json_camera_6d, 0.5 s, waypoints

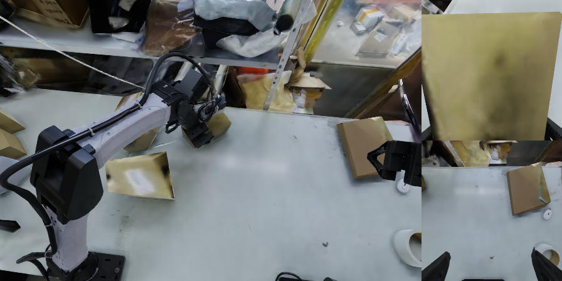R 350 35 406, 5 -7 100, 99 11 -4, 92. L -35 -34 713, 27 25 93, 52 77 -36, 92. Camera 700, 0 -42 -91
{"right": {"position": [0.350, 0.035, 0.406], "rotation": [0.107, -0.991, -0.080, 0.993, 0.111, -0.044], "gripper": 0.092}, "left": {"position": [-0.035, -0.034, 0.713], "rotation": [0.810, -0.581, -0.080, 0.519, 0.774, -0.364], "gripper": 0.092}}

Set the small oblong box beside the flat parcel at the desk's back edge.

{"right": {"position": [0.350, 0.035, 0.406], "rotation": [0.107, -0.991, -0.080, 0.993, 0.111, -0.044], "gripper": 0.092}, "left": {"position": [-0.024, -0.039, 0.725], "rotation": [0.799, -0.596, -0.081, 0.535, 0.766, -0.357], "gripper": 0.092}}
